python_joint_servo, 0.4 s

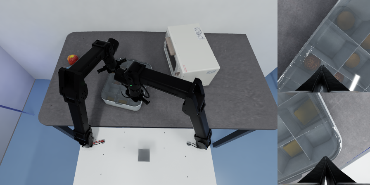R joints 62 117 108 -80 1 103, 194 48 122, 0 2 -100, -67 -74 -1, 0. L joints -19 111 95 -64 0 -42, 388 172 100, 15 -7 -99, 39 -91 12, 0. Camera -181 10 885, 48 2 -88, 1 -100 -2
right.servo_j([1.077, 2.043, 1.890, -1.394, 0.009, 1.806])
right.gripper.move(0.000)
left.servo_j([-0.327, 1.934, 1.661, -1.117, 0.000, -0.732])
left.gripper.move(0.000)

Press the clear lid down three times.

right.servo_j([1.066, 2.081, 1.906, -1.401, 0.027, 1.811])
left.servo_j([-0.325, 1.947, 1.655, -1.128, -0.018, -0.737])
